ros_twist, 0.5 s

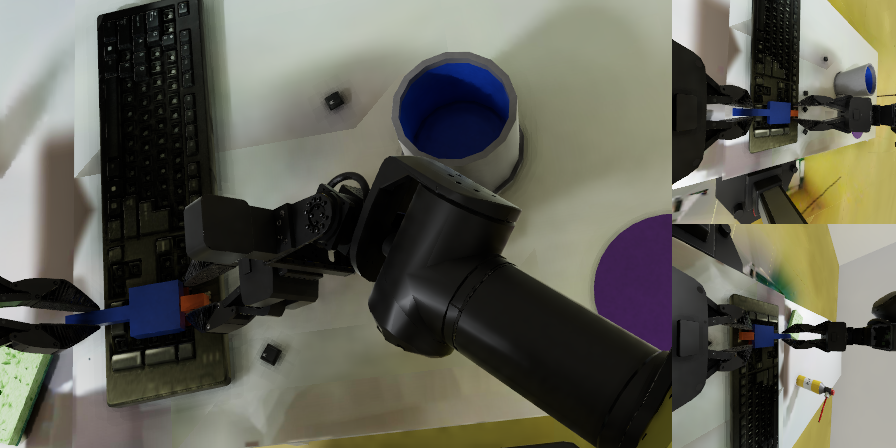R 334 92 43, -1 82 -57, 100 1 1, 30. L 330 213 39, 1 -62 -79, -100 -2 0, 15. Camera 117 -222 849, 31 18 -93, -9 -97 -22

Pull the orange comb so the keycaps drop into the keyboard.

right_twist: {linear: {x: -0.001, y: 0.001, z: -0.011}, angular: {x: 0.00, y: 0.00, z: 0.00}}
right_gripper: {position: 0.000}
left_twist: {linear: {x: 0.000, y: 0.000, z: 0.000}, angular: {x: 0.00, y: 0.00, z: 0.00}}
left_gripper: {position: 0.000}
